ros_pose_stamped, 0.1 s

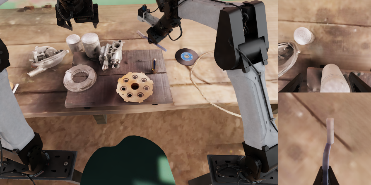R 515 -30 39, 30 37 -88, 77 -64 -1, 9. L 419 213 181, 32 5 -95, 16 -99 0, 80. Camera -85 6 559, 53 1 -85, 3 -100 0
right_pose: {position: {x: 0.5149, y: -0.0303, z: 0.0393}, orientation: {x: -0.878, y: -0.409, z: -0.224, w: 0.108}}
right_gripper: {position: 0.0092}
left_pose: {position: {x: 0.4193, y: 0.2126, z: 0.1809}, orientation: {x: -0.983, y: -0.079, z: -0.164, w: 0.014}}
left_gripper: {position: 0.0800}

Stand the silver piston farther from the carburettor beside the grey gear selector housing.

right_pose: {position: {x: 0.5153, y: -0.0172, z: 0.0393}, orientation: {x: -0.872, y: -0.418, z: -0.224, w: 0.118}}
right_gripper: {position: 0.0000}
left_pose: {position: {x: 0.4022, y: 0.2065, z: 0.1972}, orientation: {x: -0.974, y: -0.134, z: -0.180, w: 0.026}}
left_gripper: {position: 0.0803}
